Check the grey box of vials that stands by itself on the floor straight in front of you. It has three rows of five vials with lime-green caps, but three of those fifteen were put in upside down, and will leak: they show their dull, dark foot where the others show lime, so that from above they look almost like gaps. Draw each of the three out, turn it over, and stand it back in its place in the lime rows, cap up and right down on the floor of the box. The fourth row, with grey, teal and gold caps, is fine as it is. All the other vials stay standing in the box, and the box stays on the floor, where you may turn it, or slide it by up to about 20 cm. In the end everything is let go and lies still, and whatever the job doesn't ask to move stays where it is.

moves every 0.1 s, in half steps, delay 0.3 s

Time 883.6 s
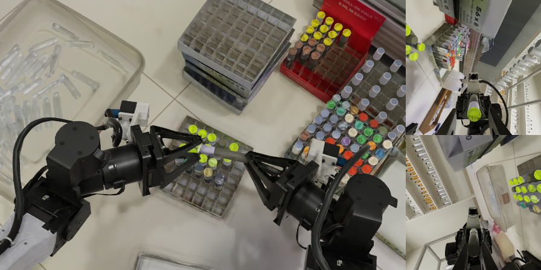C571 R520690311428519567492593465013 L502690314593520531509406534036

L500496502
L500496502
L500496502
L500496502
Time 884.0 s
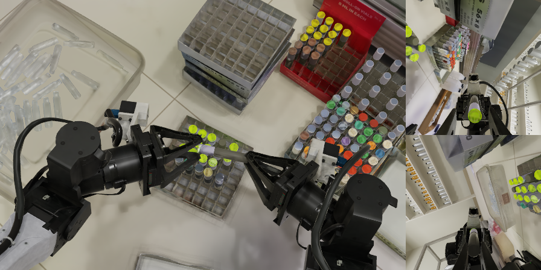C571 R520690311428519567492593465013 L502690314593520532509407535036

L500496502
L500496502
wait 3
L500498500500500500464
L500500500500500500464
L500500500500500500488
L500500500500500500488
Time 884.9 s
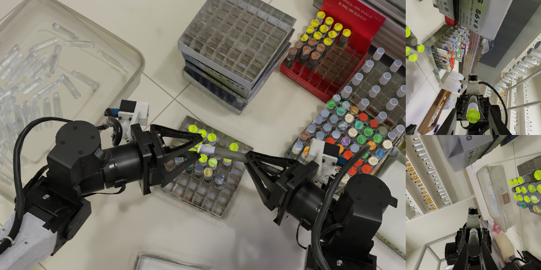C571 R520690311428519567492593465013 L502690314593520532508407535024

L500500500500500500488
R500500498500500500525
R500500498500500500525
R500500498500500500517
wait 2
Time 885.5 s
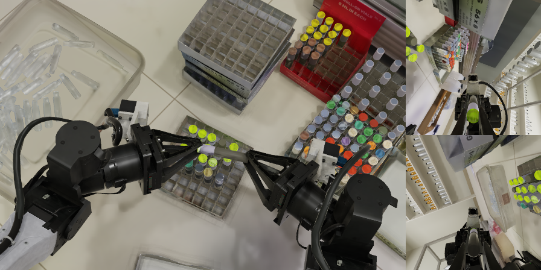C571 R520690311429519567492593465026 L502690314593520532508407535013

hold
R506500499500502500500
R514500497500506500500
R525500495500510500500 L502500500507504505490
R535502493500512500500 L504498499515508511490
R542506493498514502500 L506498499526516519490
R540512494496512503500 L508498498538522525490
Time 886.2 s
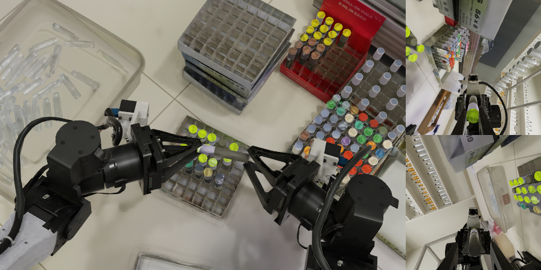C571 R521690311429519568492594466035 L502690315593520532508407534013

R538514494495512503500 L512500498545526528490
R534514495496510503500 L513500495549528529490
R532514497496510503500 L515500495551530528490
R533512501496508503500 L517502492551532528490
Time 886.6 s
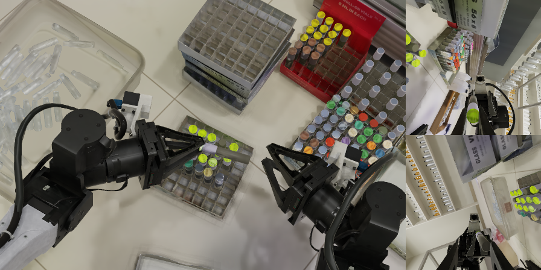C571 R528688312436518575490594468035 L503690315592527529520405525013

R525512503496508503500 L515504493551532528490
R520512506496506503500 L513506493551532528490
R511508504 L513506495551530528490
R509508502 L512508500551530528490
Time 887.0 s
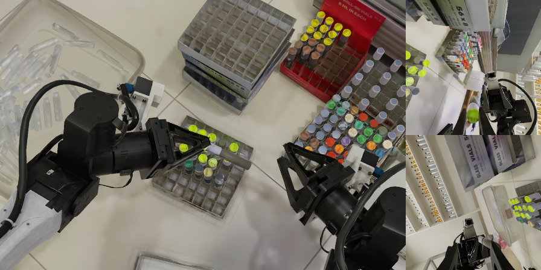C571 R534689312442519579487594468035 L505691315590536523536407503013

R506506501 L510510500551528530490
R506506501 L508512500551528530490
R506506501 L508512500551528530490
R506506501 L507514503551528530490
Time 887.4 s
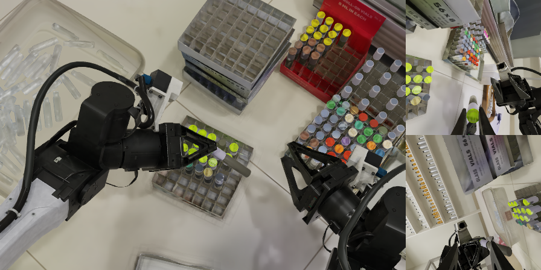C571 R535689313443519580487594468035 L507692315587545518548415478013

R504504499 L507514503549528531490
L504516501547528531490
L504516501547528531490
L504516501547528531490
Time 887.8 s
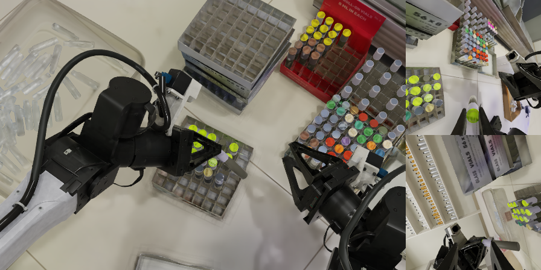C571 R536690313443519580486594468035 L508693314582554517555431453013

L502518502548526533490
L500518502548526533490
L498518502548526533490
L497518505546526533490
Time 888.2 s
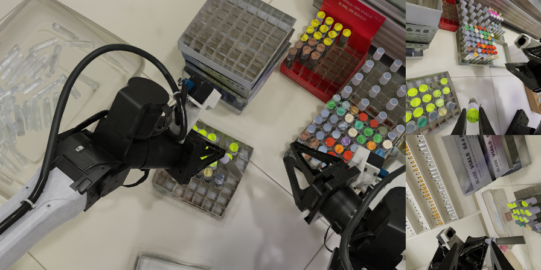C571 R536690313443519580486594468035 L510695314576562519556452433013

L496518503546526533490
L496516503544526534490
L495512503539522533490
L493510506537520529490
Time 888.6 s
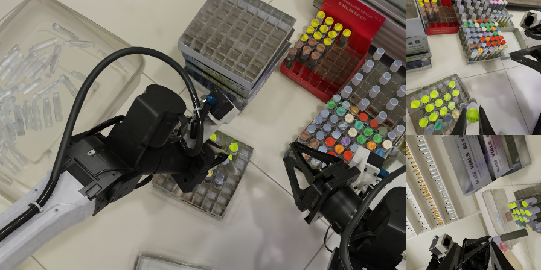C571 R536690313443519580486594468035 L511697314568569524550480416013

L493508506524514519490
L493508504515508513490
L494508501508504509490
L495506497503504505490
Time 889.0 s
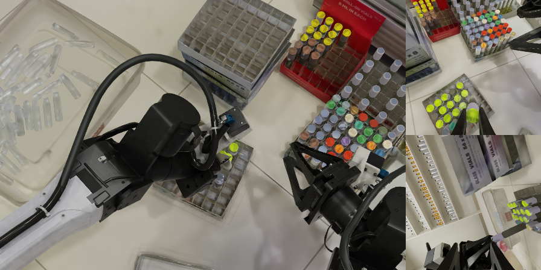C571 R536690313443519580486593468035 L511698314562572530542501409013

L497506496
L497506496
L497506496
L497506496
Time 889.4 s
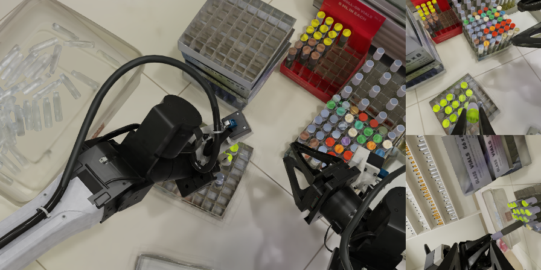C571 R536690313443519580486593468035 L510698315561573532541505409013

L497504496
L500504498
hold
hold
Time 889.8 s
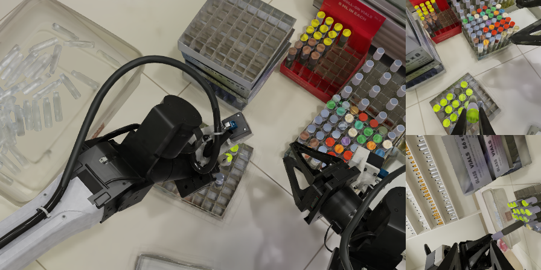C571 R536690313443519580486593468035 L510698314560573531540506409013

L502510498496500503490
L504520497495500503490
L506532499493500506490
L507538503491500506490
L507544505491500508490
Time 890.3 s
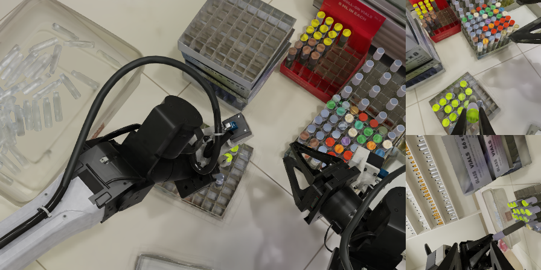C571 R536690313443519580486593468035 L510700314560574530540505408013

L507542505491500506490
L507536507493500506490
L507528507
L505516505496500501490
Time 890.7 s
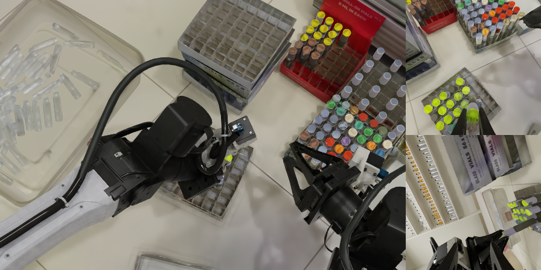C571 R536690313443519580486593468035 L511706314556579526539503408013

L505512503
L505512503498500500490
L505516505
L505516505496500501490
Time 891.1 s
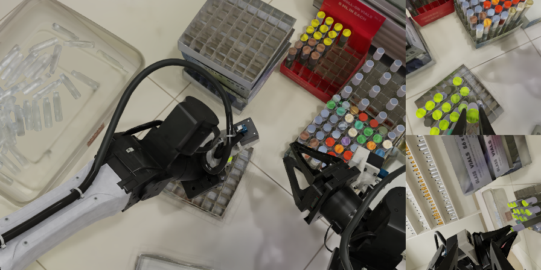C571 R536690313443519580486593468035 L511711315553581524539502408013

L505518505
L505512503
L505504503
L505500503
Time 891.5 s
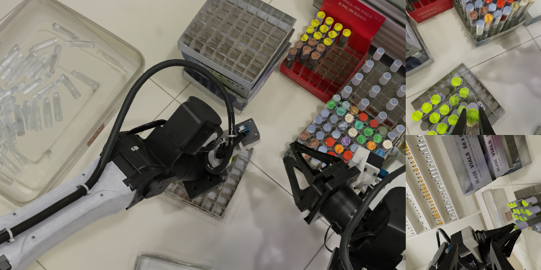C571 R536690313443519580486593468035 L512714315552583523539501408013

L505500503
L505500503
hold
hold
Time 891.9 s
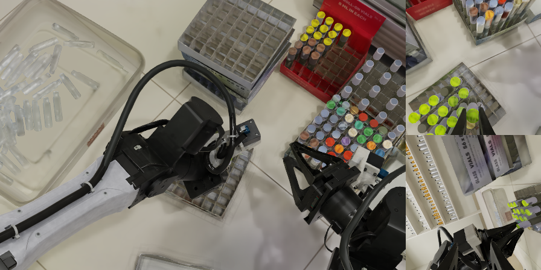C571 R536690313443519580486593468035 L512715315551583522539501408013

hold
hold
L498514500496498503490
L498524502495496503490
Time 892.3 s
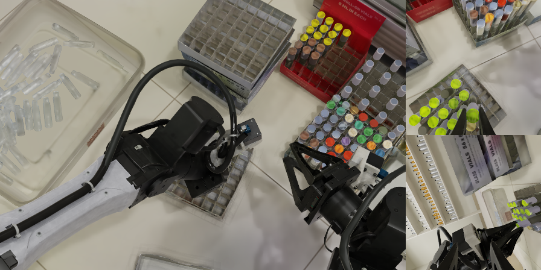C571 R536690313443519580486593467035 L512715315552582523539501408013

L498526502493496504490
L498524502495496503490
L500520502495498503490
L498520502
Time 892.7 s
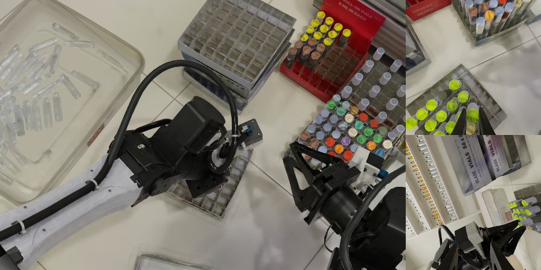C571 R536690313443519580486593467035 L513717315551583521539500408013

L498518502496498503490
L498516502
L498518500497498505490
L496514499
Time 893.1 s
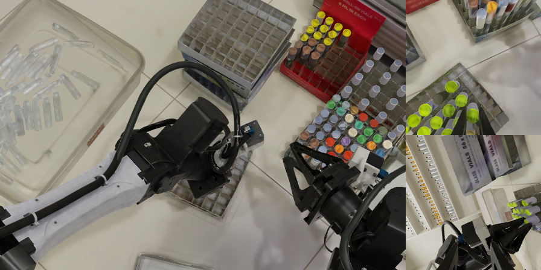C571 R536690313443519580486593467035 L513720316550584520539498408013

L496510499
L496502501
L496502501
L496502501
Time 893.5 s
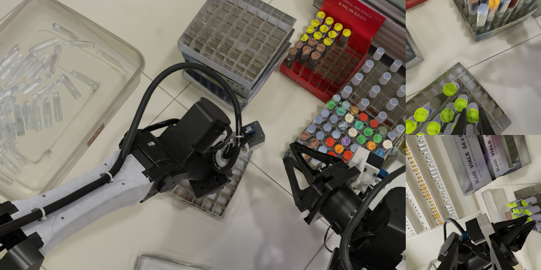C571 R536690313443519580486593467035 L513722316549585519539498408013

L496502501
L496502501
L496502501
L496502501
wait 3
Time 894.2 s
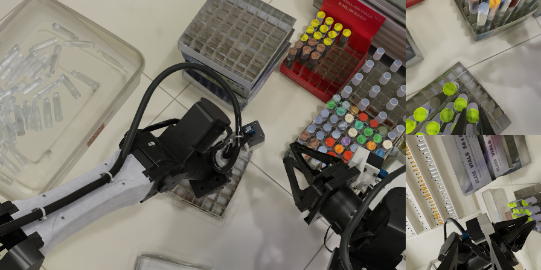C571 R536690313443519580486593467035 L513722316549585519540497408013

hold
L500498502500500500514
L500498502500500498508
L500498502500500498505
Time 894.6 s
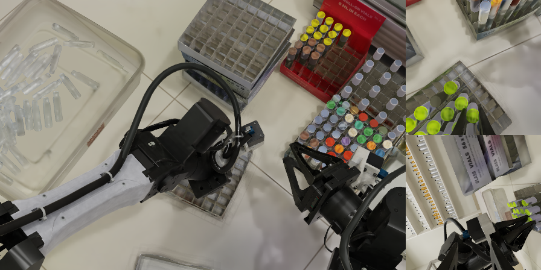C571 R536690313443519580486593467035 L513723316548586519540498408013

hold
hold
hold
hold
